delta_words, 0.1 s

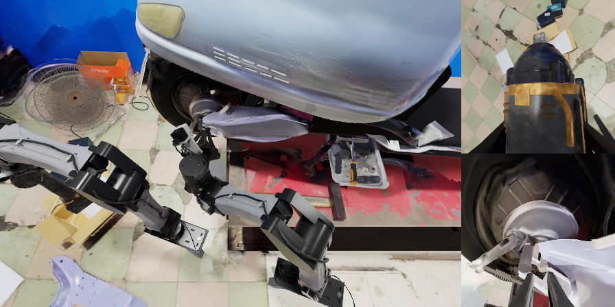R -81 564 407, 8 1 100, 85 -52 -6, 17. L -573 551 275, -50 85 16, 75 34 57, 65. Camera 812, 0 86 51, 100 0 0

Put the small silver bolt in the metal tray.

R right 0 tipaway 0 close 1 L left 7 up 5 away 2 tipaway 1 tipleft 2 close 41
